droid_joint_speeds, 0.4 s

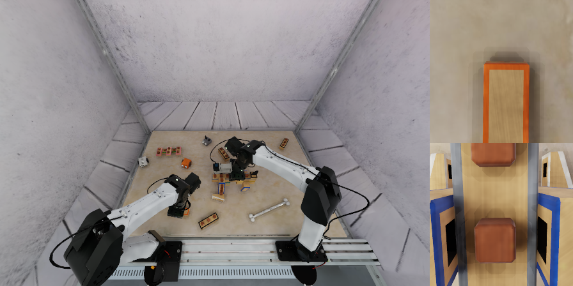R joints 40 109 93 -63 -11 -51, 292 -20 133, 1 26 -96, 100 2 2, 31. L joints -34 76 44 -64 -13 -117, 161 241 68, 3 25 -97, 99 -13 0, 57. Camera -43 62 784, 65 0 -76, 0 -100 0

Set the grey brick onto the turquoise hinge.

[0.00, 0.00, -0.02, 0.02, 0.00, 0.00, 1.00, 0.00, 0.00, 0.00, 0.00, 0.00, 0.00, 0.38]
